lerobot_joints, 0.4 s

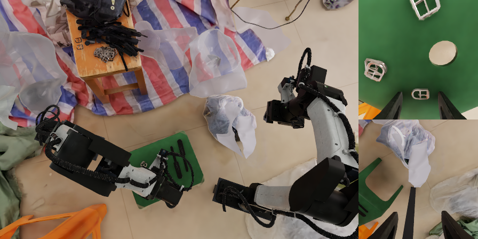R joints 0 94 65 -62 0 -10, 278 -309 462, -1 0 -100, 18 -98 0, 58. L joints -98 120 54 -24 0 -94, -45 11 294, 0 1 -100, -8 -100 -1, 47. Camera -4 4 1239, 22 -2 -98, 32 -94 9
{"right_j1.pos": 0.2, "right_j2.pos": 94.1, "right_j3.pos": 64.9, "right_j4.pos": -61.8, "right_j5.pos": 0.1, "right_j6.pos": -10.4, "right_grip.pos": 62, "left_j1.pos": -98.3, "left_j2.pos": 119.7, "left_j3.pos": 53.5, "left_j4.pos": -24.5, "left_j5.pos": -0.2, "left_j6.pos": -93.9, "left_grip.pos": 50}

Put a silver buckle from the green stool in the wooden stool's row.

{"right_j1.pos": 0.2, "right_j2.pos": 94.1, "right_j3.pos": 64.9, "right_j4.pos": -61.8, "right_j5.pos": 0.1, "right_j6.pos": -10.4, "right_grip.pos": 62, "left_j1.pos": -98.2, "left_j2.pos": 120.2, "left_j3.pos": 53.5, "left_j4.pos": -24.0, "left_j5.pos": -0.1, "left_j6.pos": -93.8, "left_grip.pos": 4}
